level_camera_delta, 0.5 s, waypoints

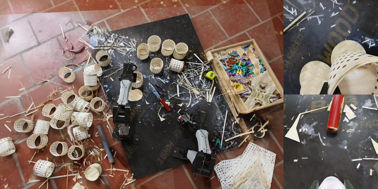R 280 1363 195, -52 75 42, 67 5 74, 32. L -86 1305 492, 4 92 40, 99 0 -11, 7. Camera 1423, 0 96 26, 100 0 0

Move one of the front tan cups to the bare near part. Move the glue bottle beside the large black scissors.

R577486526506520502489 L536481428506499499493
